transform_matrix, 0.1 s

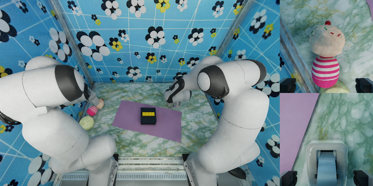R 470 -219 42, -1 -1 -100, 99 11 -1, 76. L 398 466 139, 0 0 -100, -47 -88 0, 78. Camera -114 66 881, 63 1 -77, 0 -100 -1
right matrix: -0.113 0.994 -0.013 0.470 0.994 0.112 -0.011 -0.219 -0.010 -0.014 -1.000 0.042; gripper: 0.076
left matrix: 0.882 -0.471 0.000 0.398 -0.471 -0.882 0.004 0.466 -0.002 -0.004 -1.000 0.139; gripper: 0.078

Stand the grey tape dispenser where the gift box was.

right matrix: -0.114 0.994 -0.002 0.472 0.994 0.114 0.002 -0.217 0.002 -0.001 -1.000 0.037; gripper: 0.078
left matrix: 0.882 -0.471 0.001 0.398 -0.471 -0.882 0.003 0.466 -0.001 -0.004 -1.000 0.139
